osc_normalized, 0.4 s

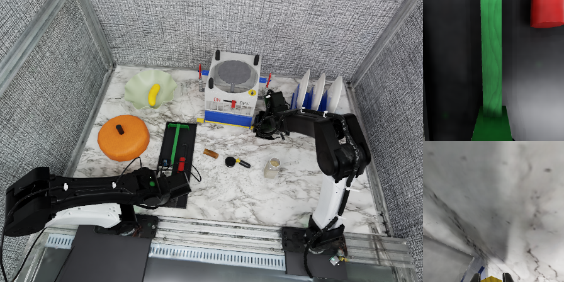R 422 -115 26, 39 35 -85, -92 9 -38, 17. L 107 195 32, 30 3 -95, 0 -100 -3, 20. Camera -161 22 871, 51 3 -86, 9 -100 1

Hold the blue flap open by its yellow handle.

[0.000, 0.000, 0.000, 0.000, 0.000, 0.000, 1.00, -0.002, -0.004, 0.000, -0.004, -0.001, 0.003, 1.00]
